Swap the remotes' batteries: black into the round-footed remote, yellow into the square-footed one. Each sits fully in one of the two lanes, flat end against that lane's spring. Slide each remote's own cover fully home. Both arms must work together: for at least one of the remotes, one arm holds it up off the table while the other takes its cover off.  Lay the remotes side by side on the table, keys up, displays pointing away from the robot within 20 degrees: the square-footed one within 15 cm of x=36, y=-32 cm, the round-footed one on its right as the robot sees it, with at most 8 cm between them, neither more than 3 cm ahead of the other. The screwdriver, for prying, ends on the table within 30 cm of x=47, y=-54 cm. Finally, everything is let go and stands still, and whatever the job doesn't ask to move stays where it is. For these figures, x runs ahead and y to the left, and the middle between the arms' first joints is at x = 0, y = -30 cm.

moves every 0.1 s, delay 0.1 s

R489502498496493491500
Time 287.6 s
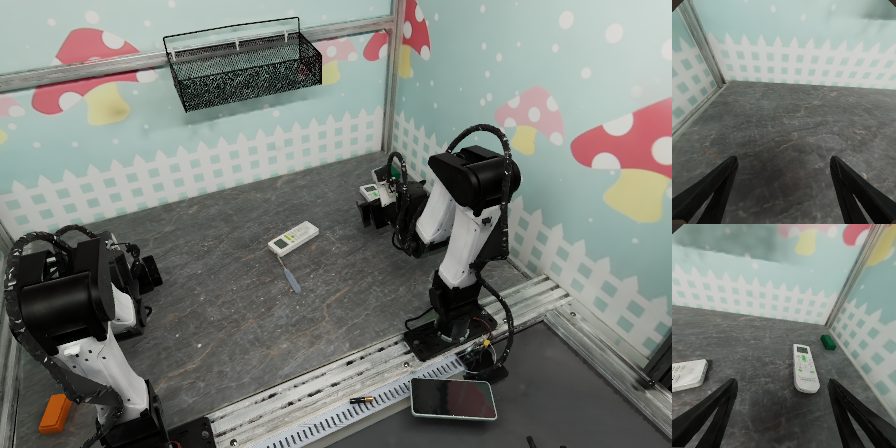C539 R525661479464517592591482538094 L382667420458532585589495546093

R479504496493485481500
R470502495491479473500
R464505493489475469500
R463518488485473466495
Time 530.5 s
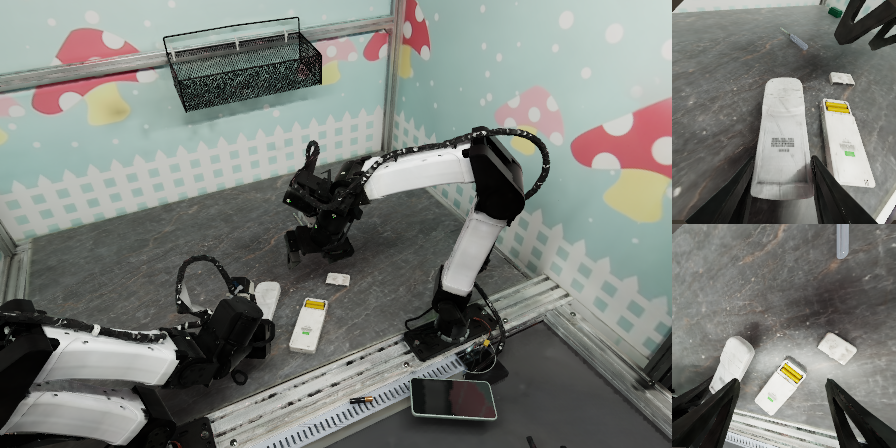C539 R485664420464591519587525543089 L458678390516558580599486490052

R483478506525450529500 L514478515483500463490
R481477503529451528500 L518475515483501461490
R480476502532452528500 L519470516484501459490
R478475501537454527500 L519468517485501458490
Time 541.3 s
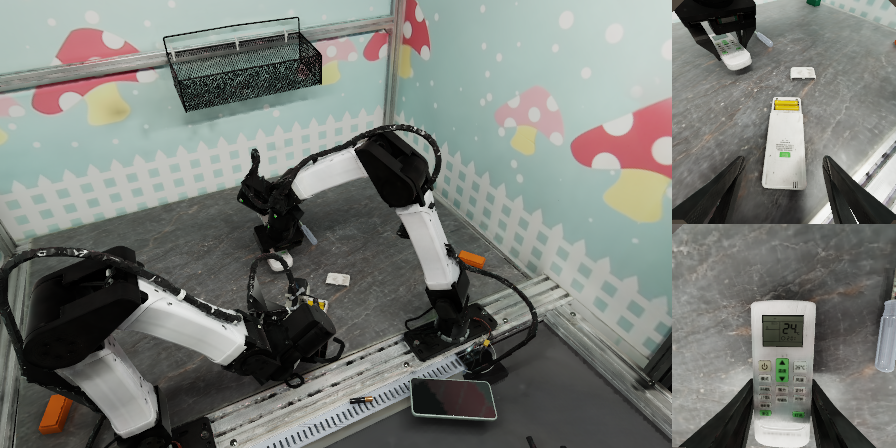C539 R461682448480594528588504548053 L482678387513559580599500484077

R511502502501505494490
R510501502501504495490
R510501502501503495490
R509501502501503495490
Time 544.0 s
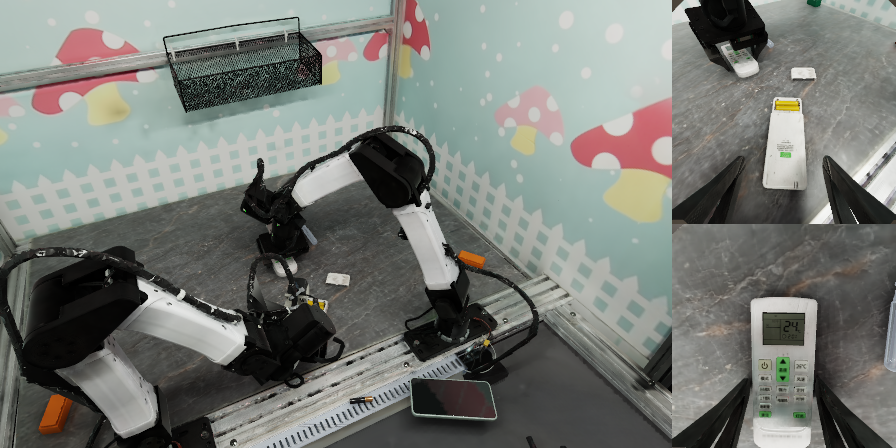C539 R464689448484595528590502544067 L482678387512559580599501484077

R500482500
R499473501
R497463502
R495458502
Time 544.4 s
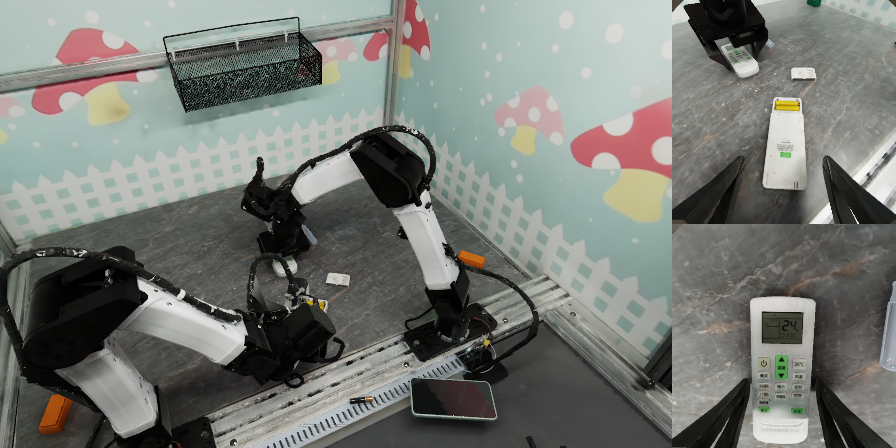C539 R464687448485595526589502545067 L482678387512559580599501484077

R497457502
R500465500
R501472500
R522471489496509500500
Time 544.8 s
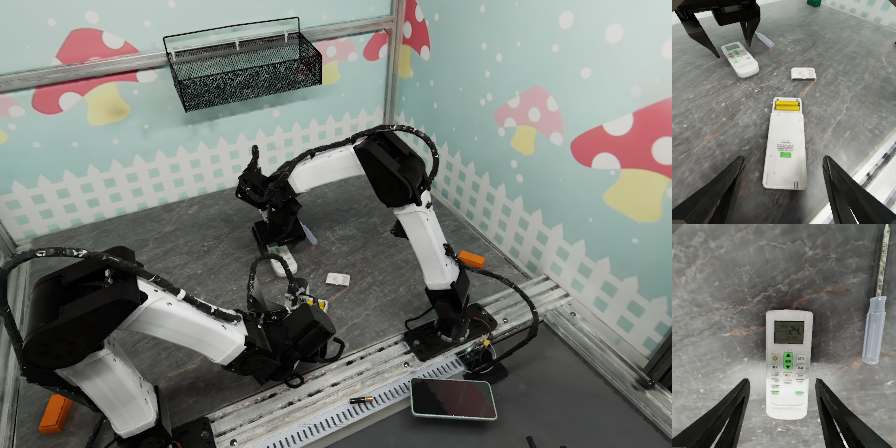C539 R462680449485595526589502545067 L482678387513559580599501484077

R540465480492517499500
R559463470487527498500
R569468465484533497500
R572490463482536495500
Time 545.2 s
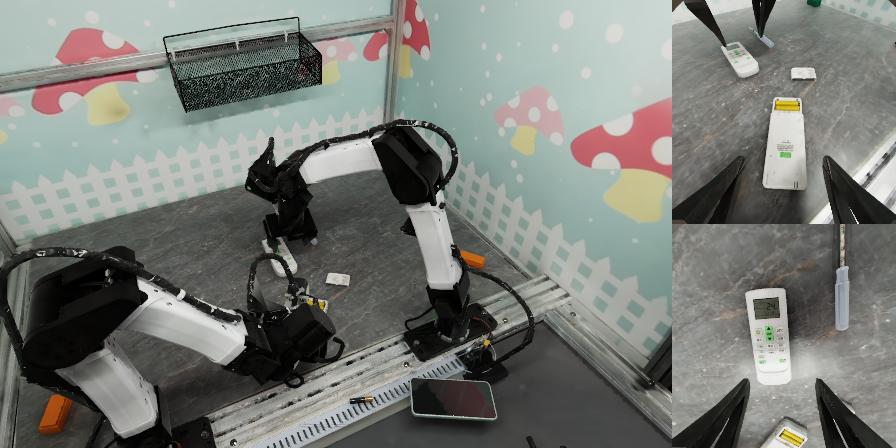C539 R473673444489597521595504532067 L482678387512559580599501484077

R572509462481536493500
R562520465482533494505
R552522469485530495505
R530515480491521498500
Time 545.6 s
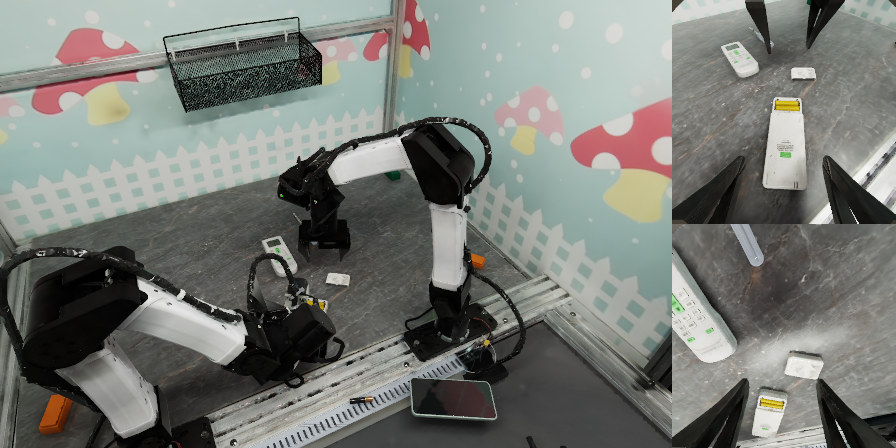C539 R495677434500600505600500500070 L482678387513559580599501484077

R512510489496513501500
R500507497500508502500
R498507499501505502500
R499505499501504501500
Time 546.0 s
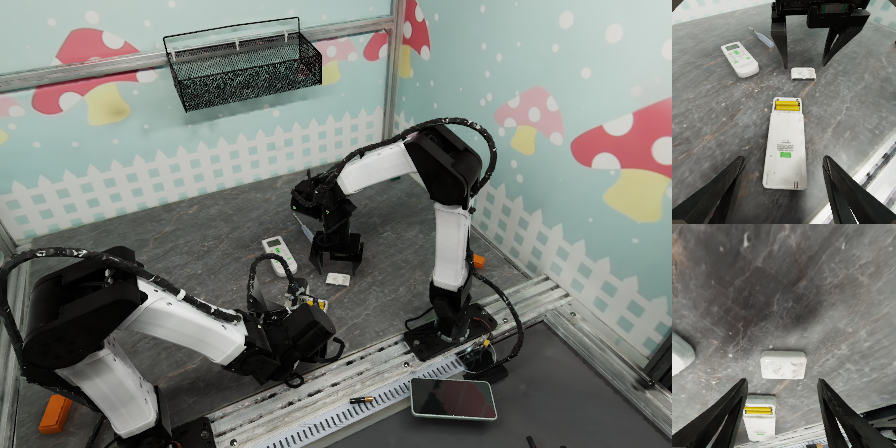C539 R500683430502600499599498488071 L482678387513559580599501484077

R500505499
R501503498
R502503498
R503503497
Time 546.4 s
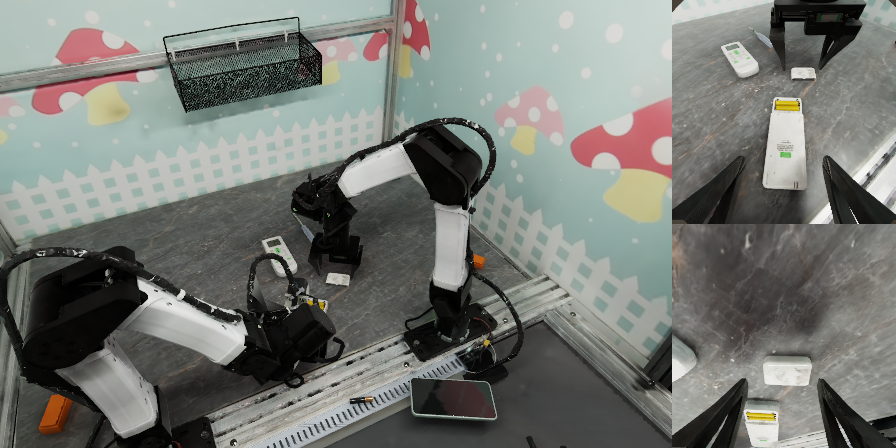C539 R499684431500600500599501486071 L482678387513559580599501484077

R503502497
R504502497499502498500
R504501497498502498500
R505501496498502497500
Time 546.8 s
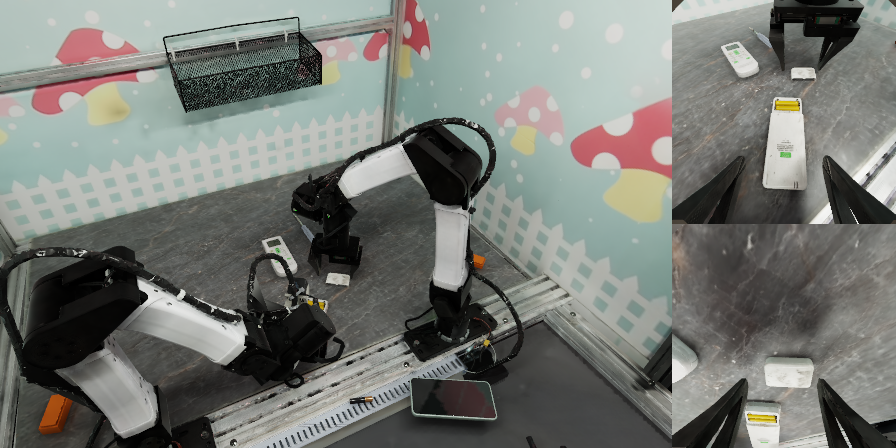C539 R499685431499600501599501486071 L482678387513559580599501484077

R505501497499502497500
R505501497499502497500
R504500497
R504500498
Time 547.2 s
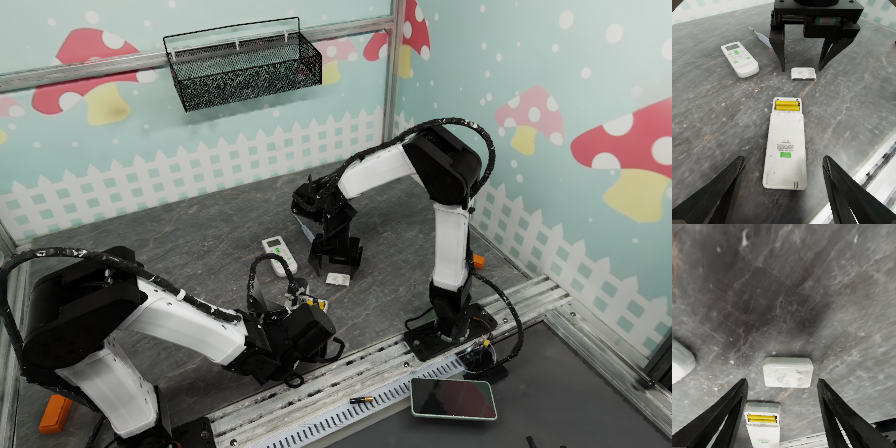C539 R499685431499600500599501485071 L482678387513559580599501484077

R502500498
hold
hold
hold
